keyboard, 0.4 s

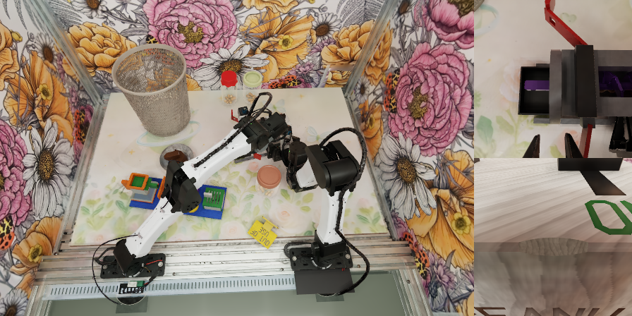R 167 889 612, -27 29 92, 96 2 28, 85. L 32 795 538, -18 81 57, 96 2 28, 23. Camera 937, 0 86 51, 100 0 0

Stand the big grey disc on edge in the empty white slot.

R> x10 L> a1 f1 x1
